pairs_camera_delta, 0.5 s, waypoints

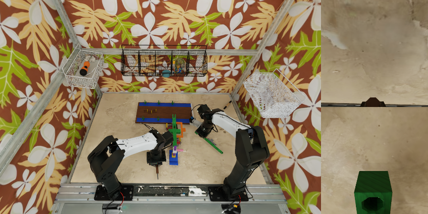R 270 186 912, -2 60 80, 72 -54 43, 12. L -21 334 793, 3 80 60, 100 -8 6, 12. Camera 874, 1 -63 -78

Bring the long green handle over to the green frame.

R: position x=+9 y=+38 z=-99 rotation rx=+12.8 ry=-22.7 rz=-22.0 grip=-12 | L: position x=-30 y=-69 z=+52 rotation rx=+0.9 ry=-22.4 rz=-26.4 grip=-12
